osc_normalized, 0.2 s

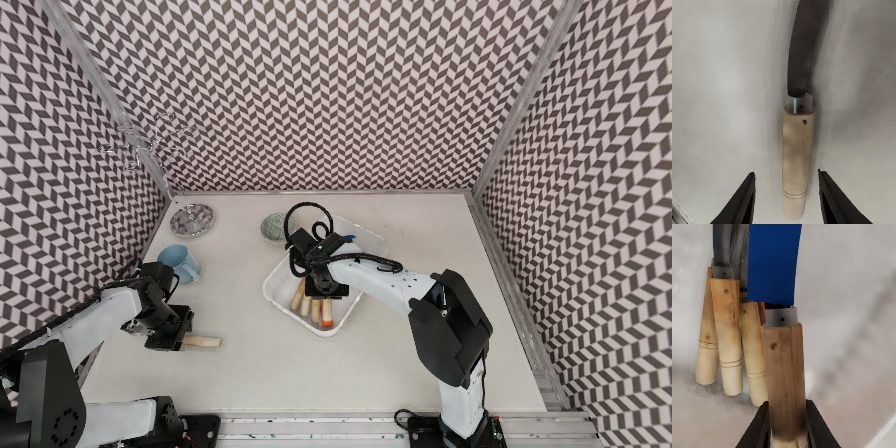R 299 -28 98, 20 1 -98, 0 -100 -1, 23. L 195 338 43, -3 -1 -100, 100 -7 -3, 45. Camera -41 -58 798, 63 1 -78, 0 -100 -1

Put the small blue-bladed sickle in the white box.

[-0.004, -0.004, -0.072, -0.003, 0.003, 0.000, 0.99, -0.001, -0.007, -0.045, 0.001, -0.004, 0.000, 0.03]
